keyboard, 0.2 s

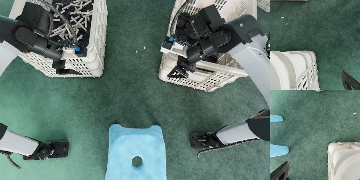R 165 486 256, -49 87 -1, 26 15 95, 90. L -206 494 271, 51 85 9, -8 15 -99, 90. Camera 732, 3 95 30, 100 -3 0

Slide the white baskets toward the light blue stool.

R> d4 s8 q1 x1 L> a3 s12 e1 x1
